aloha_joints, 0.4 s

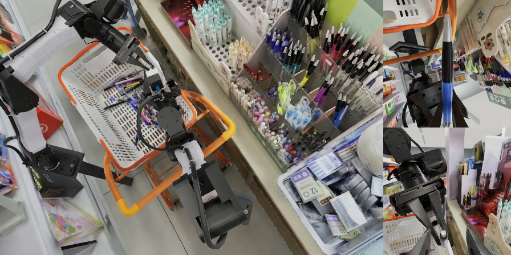R joints 42 78 23 64 8 0, 309 -65 249, 82 55 16, 56 -83 -1, 42. L joints -29 122 116 -68 60 -92, 328 -37 227, -28 -83 -48, 85 -45 27, 9. Camera -11 -356 907, 25 20 -95, 25 -96 -14
[-0.502, 2.122, 2.028, -1.180, 1.048, -1.601, 0.10, 0.730, 1.362, 0.400, 1.124, 0.139, -0.007, 0.45]

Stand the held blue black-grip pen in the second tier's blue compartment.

[-0.502, 2.122, 2.029, -1.180, 1.054, -1.607, 0.00, 0.737, 1.376, 0.424, 1.129, 0.139, -0.016, 0.46]
